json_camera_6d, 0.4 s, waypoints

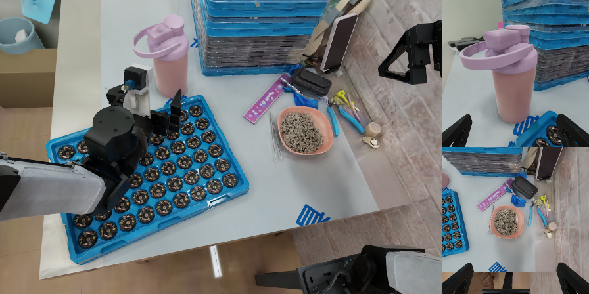R 281 -117 381, -18 -2 98, 98 -13 18, 95. L -136 -121 558, 20 -80 56, 97 24 0, 95. Camera 566, 10 -45 -89
{"right": {"position": [0.281, -0.117, 0.381], "rotation": [-0.124, -0.991, -0.043, 0.975, -0.130, 0.178], "gripper": 0.095}, "left": {"position": [-0.136, -0.121, 0.558], "rotation": [0.134, -0.546, -0.827, 0.971, 0.240, -0.001], "gripper": 0.095}}

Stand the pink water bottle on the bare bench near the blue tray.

{"right": {"position": [0.281, -0.117, 0.381], "rotation": [-0.124, -0.991, -0.043, 0.975, -0.130, 0.178], "gripper": 0.095}, "left": {"position": [-0.123, -0.179, 0.605], "rotation": [0.104, -0.429, -0.897, 0.972, 0.235, 0.000], "gripper": 0.095}}
